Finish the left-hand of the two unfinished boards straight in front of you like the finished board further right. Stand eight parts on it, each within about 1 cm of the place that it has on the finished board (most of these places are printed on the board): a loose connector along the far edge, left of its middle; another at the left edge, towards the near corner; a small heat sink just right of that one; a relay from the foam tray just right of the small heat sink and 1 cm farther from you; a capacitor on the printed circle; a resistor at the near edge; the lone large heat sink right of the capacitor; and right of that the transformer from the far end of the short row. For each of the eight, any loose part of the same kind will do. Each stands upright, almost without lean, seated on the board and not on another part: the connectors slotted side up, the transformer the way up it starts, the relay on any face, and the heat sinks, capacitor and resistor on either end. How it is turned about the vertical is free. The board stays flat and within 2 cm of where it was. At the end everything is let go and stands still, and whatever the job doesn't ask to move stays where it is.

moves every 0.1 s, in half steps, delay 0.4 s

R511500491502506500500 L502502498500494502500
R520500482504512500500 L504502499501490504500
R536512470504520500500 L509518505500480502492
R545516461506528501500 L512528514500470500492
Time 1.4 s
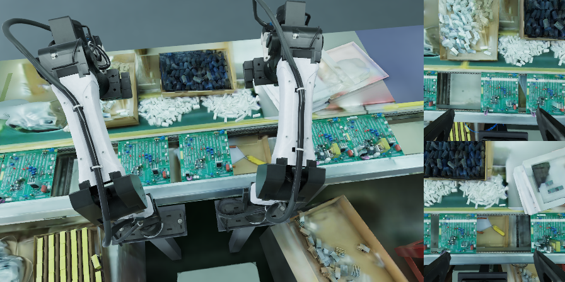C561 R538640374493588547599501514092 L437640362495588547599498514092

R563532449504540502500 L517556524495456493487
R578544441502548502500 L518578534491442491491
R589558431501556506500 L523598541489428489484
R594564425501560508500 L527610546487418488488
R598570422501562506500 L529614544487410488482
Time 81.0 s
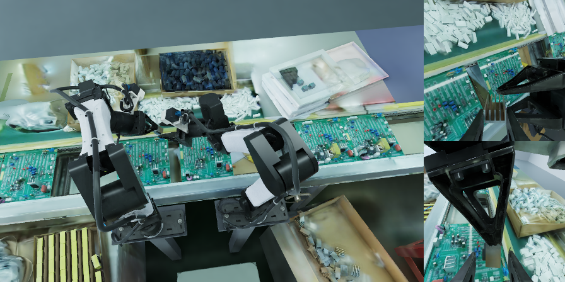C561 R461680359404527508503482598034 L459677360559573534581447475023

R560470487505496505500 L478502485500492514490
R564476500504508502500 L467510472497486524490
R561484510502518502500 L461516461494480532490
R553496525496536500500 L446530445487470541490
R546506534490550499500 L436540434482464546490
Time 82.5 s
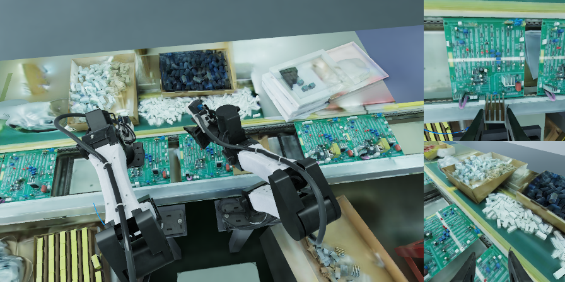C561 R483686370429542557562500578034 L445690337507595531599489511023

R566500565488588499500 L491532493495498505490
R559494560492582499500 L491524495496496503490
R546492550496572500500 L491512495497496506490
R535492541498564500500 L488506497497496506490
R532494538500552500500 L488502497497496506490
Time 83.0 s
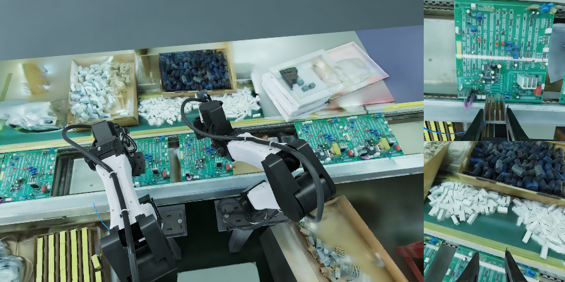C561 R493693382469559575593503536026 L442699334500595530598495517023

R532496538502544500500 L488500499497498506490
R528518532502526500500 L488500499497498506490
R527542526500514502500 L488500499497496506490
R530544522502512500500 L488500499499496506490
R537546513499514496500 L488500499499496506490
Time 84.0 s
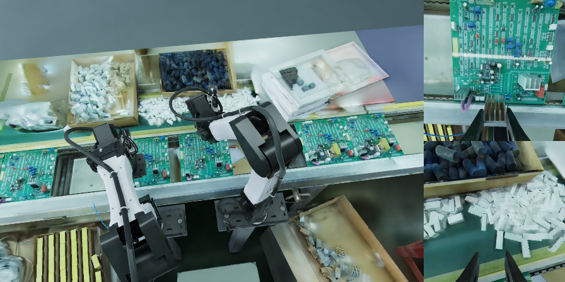C561 R503705393506567574600501491026 L443702334500596529598495517023

R522500503502510496500 L488500499499496506490
R522500503502508496500 L488500499499498506490
R520500502502508498500 L488500499499498506490
R520500502500508498500 L488500497497498506490
R520500502500508496500 L490500497497498506490
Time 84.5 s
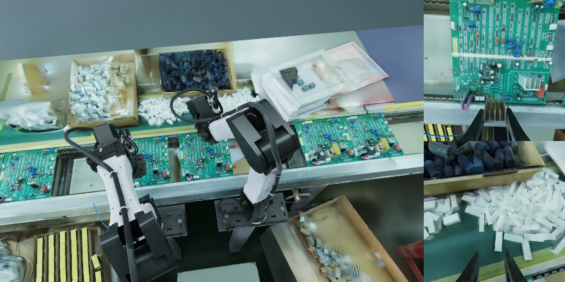C561 R503707394507566574600501490026 L443702334500596529598495517023

R520498504500508496500 L490500497497498506490
R520498504500508496500 L488500497497498506490
R518498504502508498500 L488500497497498506490
R518498504502508498500 L488500497497498506490
R518498504502508498500 L490500497497498506490
R518498504502508496500 L490500497497498506490
R518498504502508496500 L490500499
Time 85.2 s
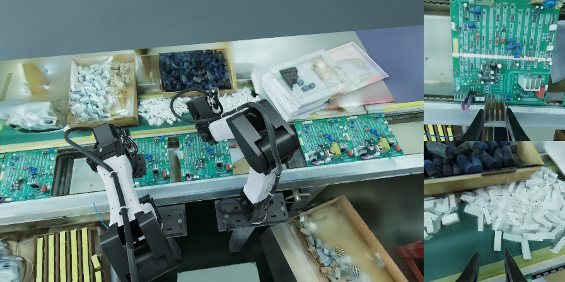C561 R503707393507566574599501490026 L442702334500596529598495517023

R518498504502508496500 L492500499
R518498504502506498500 L492500497
R518498504502506498500 L492500499
R516498504500506498500 L492500499
R516500502500506498500 L492500499
R514498502 L492500499
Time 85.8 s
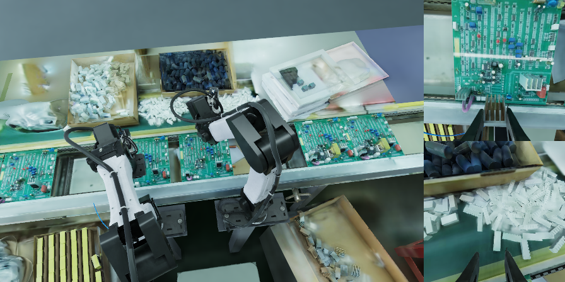C561 R504707393508566574599500489026 L442702334499596529598496518023

R514498502 L492500499
R514498502 L494498499
R514498502 L496498500
R514498502 L496498500
R512498501
R508498503
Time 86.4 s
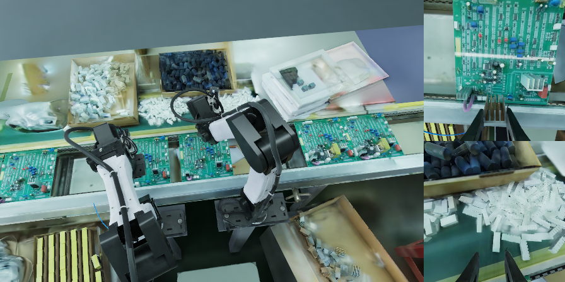C561 R504707394508566575599501489026 L442702333498596528598497518023

R504498502
hold
hold
hold
hold
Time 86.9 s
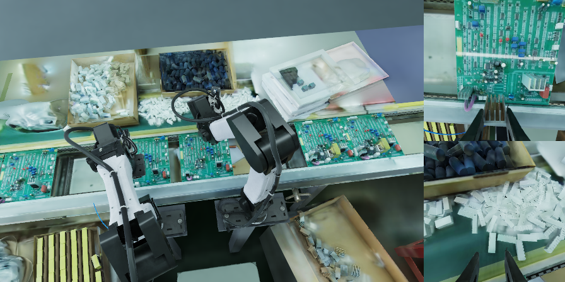C561 R505707394510566575599500486026 L441702333498596528598497518023

hold
R497496506 L500500502
R495494511504500502500 L500502504
R492490515506500503500 L500504504
R488488519506500503500 L500506502500500502490
R487486521507502505500 L500510500
R485482524507502505500 L502512498
R485490522507502505500 L502518496496500501490
R485498520506504503500 L504522497
R488506517 L505526495
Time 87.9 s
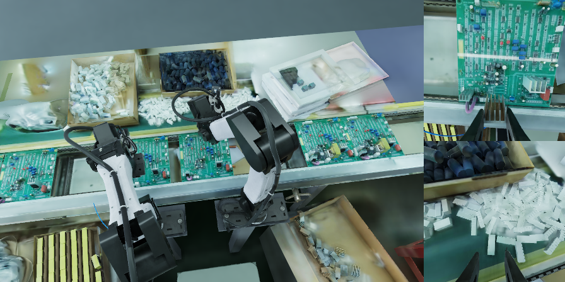C561 R506707395511565575599500486026 L441702334497596529598498518023

R488506517 L503526492
R486498514 L503520492
R489498511504500502500 L503518494
R489500507 L502518496
R491504505502500502500 L503520494
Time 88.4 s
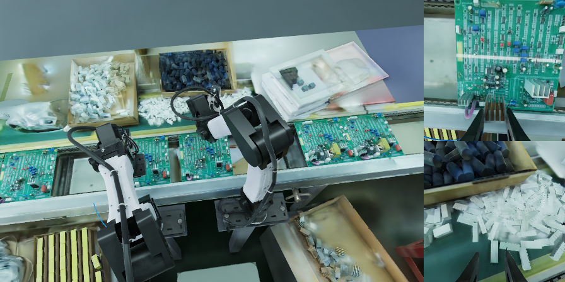C561 R505708397512564576599501483026 L441704335495596529599499517023

R494510499 L505520493
R496514498498500500500 L505520493
R497516494 L505518495
R499518492 L505520495
R499518494 L505520495499498496490
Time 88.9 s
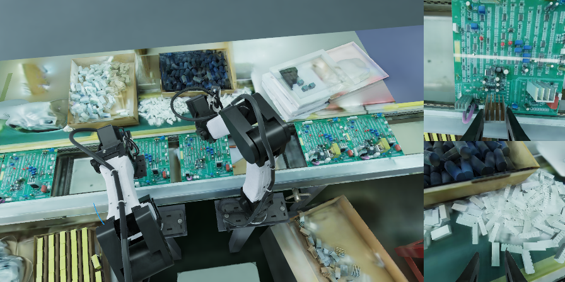C561 R505709397513564576598501482026 L441706335495596529598499517023

R499520492 L507522493499498494490
R503518490496498498500 L507518493499498494490
R505516489495500495500 L507518491497498494490
R500500500500500500500 L500500500500500500490
R500500500
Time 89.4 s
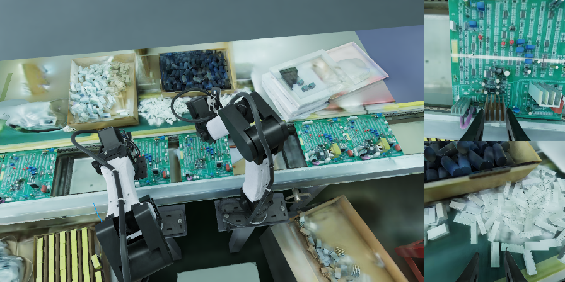C561 R505711397513564576598502482026 L440708335495595530598500517023

hold
hold
R498502500 L497484506504500500490
R496502498500498500500 L495468511506500503490
R495506493 L495462511505502505490
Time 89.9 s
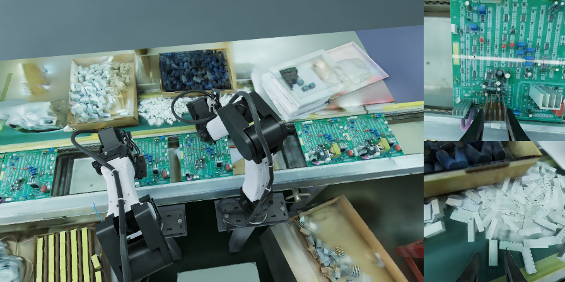C561 R505712397513565575598501482026 L440708336495595530598500518023

R493510491496498498500 L492462515507506505490
R497510492 L495464511505506505490
R505510495 L497464510505506505490
R502510496 L498462504504506502490
R501510494 L498462500502504500490
R501510494 L500478498500504498490
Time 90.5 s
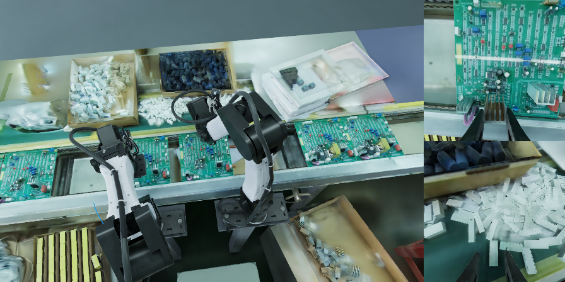C561 R505712397513565575598501482026 L440706336495595530599500517023

R501508494 L500492500502500496490
R499508496 L502502500502500496490
R499508496 L506506499501500494490
R499508496 L509512495499500494490
R499508496 L509512495499500494490
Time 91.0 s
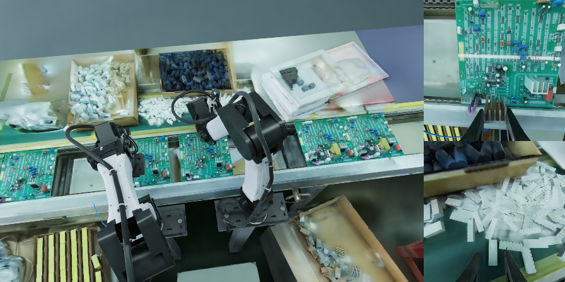C561 R505712397513565575598501482026 L440702334495596528599500515023

R499508496 L509516495499498494490
R499508496 L506518497501496492490
R499506496 L506516497501496492490
R499504496 L508512497499496494490
L508508497501498494490
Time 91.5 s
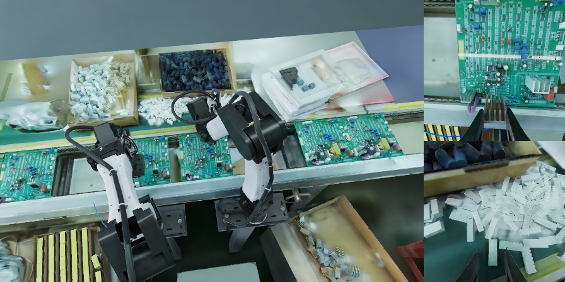C561 R506712397514565575598501482026 L440703334496596528599500515023

L508508499501498494490
L508508499
L508506499
L508506499
L508506499
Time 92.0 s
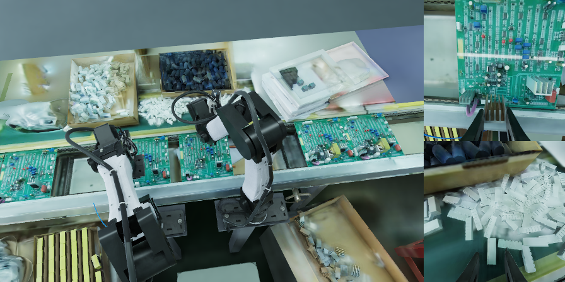C561 R506713396514565574598500482026 L440704334496596528599499517023

L508506499
L508506499
L508506499
L506506499
L504504499
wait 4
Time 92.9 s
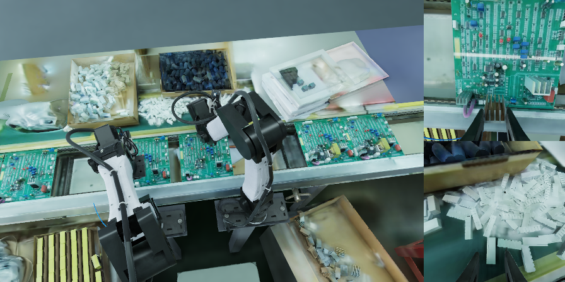C561 R506713396514565574598500482026 L441705334498596528599497517023

L500504500
L500508500
L500512500
L500516498
L500514498
L500514498
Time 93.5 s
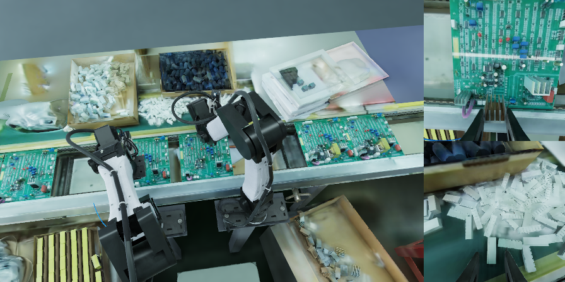C561 R506713396513566574598500482026 L441705334498596528599497517023

L500508500
L500504498
hold
hold
L500504500
